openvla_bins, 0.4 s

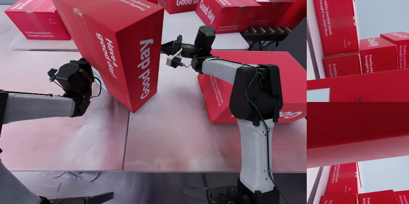R 26 -243 554, -99 -16 6, 6 -62 -78, 0. L -306 -183 544, -29 -81 52, 16 -57 -80, 0. Camera 555, 3 -54 -84

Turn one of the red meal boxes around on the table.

118 159 111 142 121 130 0 133 126 125 129 130 129 0
